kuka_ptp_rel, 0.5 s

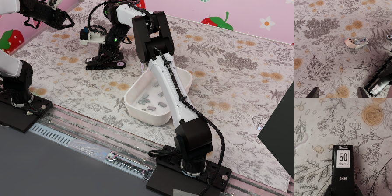R joints 51 151 135 -59 -28 -65, 292 182 39, -22 49 -85, 87 48 5, 25. L joints 13 56 37 -25 21 20, 293 313 167, 74 -20 -64, -26 -97 0, 50. Camera -535 -444 795, 65 34 -69, 45 -89 -2

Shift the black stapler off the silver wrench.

R: PTP_REL {A1 0.05, A2 -0.43, A3 -0.92, A4 1.02, A5 0.25, A6 0.23}
R: GRIP(15.1)
L: GRIP(49.9)
